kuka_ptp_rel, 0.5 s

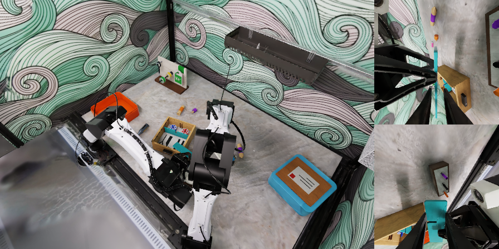R joints 30 113 90 -85 -19 105, 233 -108 114, -40 13 -91, -90 -23 36, 35. L joints -81 131 98 -72 -66 -3, 206 -68 116, 90 22 -38, -41 12 -90, 25. Camera -96 -360 821, 46 44 -77, 69 -72 0

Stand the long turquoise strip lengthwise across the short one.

R: PTP_REL {A1 0.16, A2 -0.08, A3 -0.08, A4 0.12, A5 0.01, A6 0.16}
R: GRIP(28.0)
L: PTP_REL {A1 -0.27, A2 -0.11, A3 -0.29, A4 0.17, A5 -0.01, A6 0.17}
L: GRIP(0.0)
